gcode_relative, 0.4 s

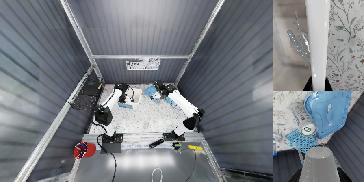R 350 -195 277, 54 -26 -80, 82 37 43, 50. L 319 195 179, 6 -2 -100, -97 23 -7, 15. Camera -121 68 902, 63 -1 -77, -2 -100 0

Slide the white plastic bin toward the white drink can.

T1 G91 G1 X0.0 Y0.0 Z0.0 A0.0 B0.0 C0.0 S45.2
T2 G91 G1 X-33.7 Y-38.7 Z0.4 A0.1 B0.2 C0.5 S0.0
